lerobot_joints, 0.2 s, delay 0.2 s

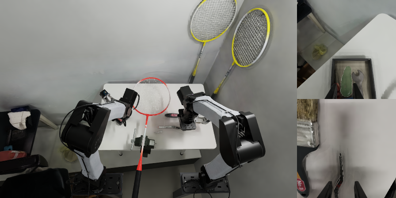R joints 15 93 54 -51 0 102, 253 -163 42, 0 0 -100, -100 -6 0, 33. L joints -22 103 49 -17 -41 -61, 358 210 34, 48 52 -71, 73 -69 -1, 25. Camera -98 39 859, 53 -3 -85, -2 -100 3
{"right_j1.pos": 15.1, "right_j2.pos": 93.0, "right_j3.pos": 54.3, "right_j4.pos": -51.3, "right_j5.pos": 0.1, "right_j6.pos": 101.8, "right_grip.pos": 35, "left_j1.pos": -21.7, "left_j2.pos": 103.2, "left_j3.pos": 49.5, "left_j4.pos": -17.0, "left_j5.pos": -40.9, "left_j6.pos": -61.0, "left_grip.pos": 26}

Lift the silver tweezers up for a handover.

{"right_j1.pos": 14.9, "right_j2.pos": 96.6, "right_j3.pos": 52.8, "right_j4.pos": -46.3, "right_j5.pos": 0.1, "right_j6.pos": 101.4, "right_grip.pos": 34, "left_j1.pos": -21.8, "left_j2.pos": 100.2, "left_j3.pos": 51.3, "left_j4.pos": -20.8, "left_j5.pos": -41.1, "left_j6.pos": -60.9, "left_grip.pos": 26}
